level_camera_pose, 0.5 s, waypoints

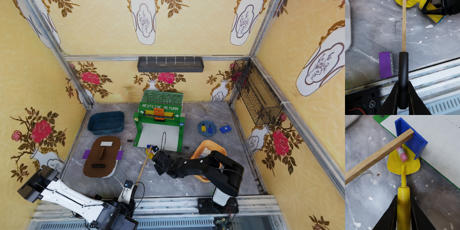R -70 870 354, -37 80 47, 80 1 61, 23. L -201 834 155, 15 82 55, 97 0 -25, 18. Camera 895, 1 77 64, 100 -1 0
R483717338463580547580501561023 L450708289515582555597500475018

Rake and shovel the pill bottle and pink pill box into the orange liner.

R482717338462580547579502561000 L449697298513582555597500476000
